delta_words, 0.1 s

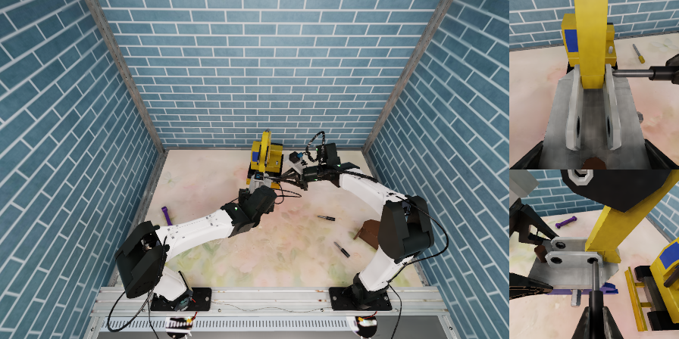R 116 654 504, -89 42 15, 17 1 98, 13. L 21 682 451, 15 53 83, 99 -1 -17, 82. Camera 874, 1 77 64, 100 -1 0

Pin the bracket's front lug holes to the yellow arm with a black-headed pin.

R right 0 close 13 L left 1 away 3 tipaway 0 close 11
